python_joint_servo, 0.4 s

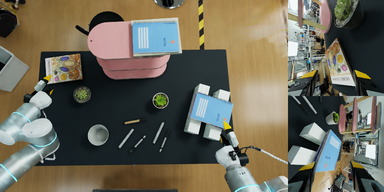R joints -132 63 -71 105 -86 140 31, 666 -447 236, 77 16 -62, 60 13 79, 90. L joints 84 67 37 102 -11 106 103, 918 473 100, 75 -25 -61, -58 20 -79, 90. Camera 645 -67 1207, 18 0 -98, 2 -100 0
right.servo_j([-2.306, 1.098, -1.233, 1.841, -1.506, 2.439, 0.533])
right.gripper.move(0.090)
left.servo_j([1.471, 1.169, 0.642, 1.783, -0.188, 1.858, 1.803])
left.gripper.move(0.090)

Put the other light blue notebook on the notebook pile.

right.servo_j([-2.306, 1.098, -1.229, 1.847, -1.505, 2.439, 0.530])
